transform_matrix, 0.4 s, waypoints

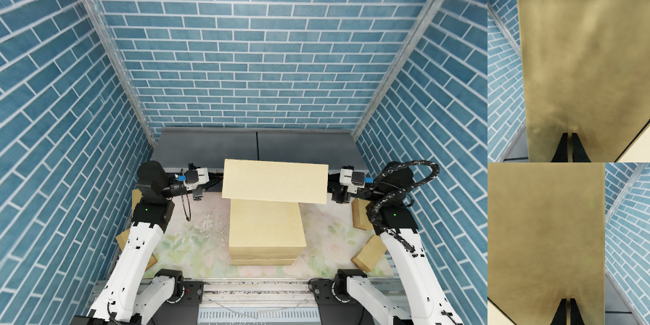R 224 -144 418, 26 97 0, 86 -23 45, 3. L 231 119 413, 21 -98 4, -87 -20 -45, 3. Camera -103 70 881, 64 -2 -77, -1 -100 2
right matrix: -0.436 0.861 0.260 0.224 0.118 -0.232 0.966 -0.144 0.892 0.452 0.000 0.418; gripper: 0.003
left matrix: -0.447 -0.871 0.207 0.231 -0.059 -0.202 -0.978 0.119 0.893 -0.449 0.039 0.413; gripper: 0.003

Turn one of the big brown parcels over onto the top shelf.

right matrix: 0.054 0.976 0.212 0.229 -0.073 -0.208 0.975 -0.139 0.996 -0.068 0.060 0.431
left matrix: 0.056 -0.989 0.139 0.233 0.076 -0.134 -0.988 0.117 0.996 0.065 0.067 0.424; gripper: 0.004
